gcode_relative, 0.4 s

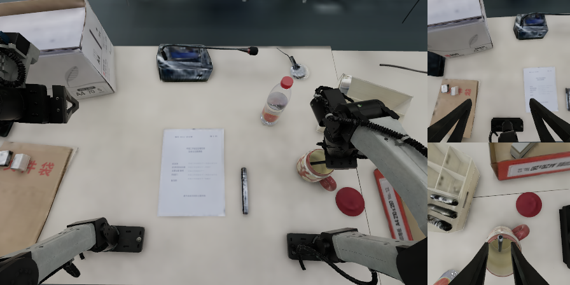R 239 -338 129, -2 -46 -89, -100 5 -1, 36. L 273 352 323, 48 1 -88, 0 -100 -1, 94. Camera 54 2 728, 34 2 -94, 4 -100 0

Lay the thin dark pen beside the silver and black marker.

T1 G91 G1 X0.3 Y0.6 Z-10.7
